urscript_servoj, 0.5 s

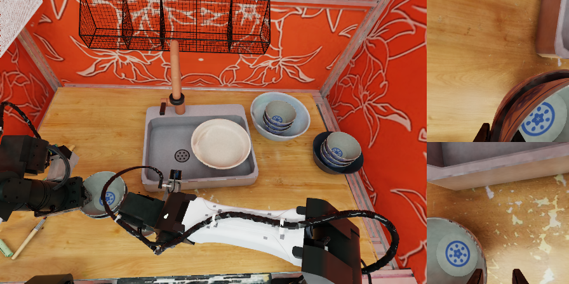R joints 71 110 82 -46 21 73, 194 73 80, 41 12 -90, -6 -99 -16, 26. L joints 1 60 53 -65 12 -10, 210 272 150, 30 -21 -93, 13 -96 26, 17. Camera 0 0 717, 56 -7 -83, -3 -100 7
servoj([1.2345, 1.9271, 1.4380, -0.8095, 0.3660, 1.2778]) # right
rq_move(184) # right
servoj([0.0101, 1.0504, 0.9173, -1.1392, 0.2110, -0.1818]) # left
rq_move(208) # left

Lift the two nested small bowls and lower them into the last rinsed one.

servoj([1.0167, 1.7109, 1.2822, -0.7770, 0.3084, 1.0382]) # right
rq_move(183) # right
servoj([-0.4816, 0.9984, 0.7996, -1.0132, 0.0523, -0.7046]) # left
rq_move(255) # left
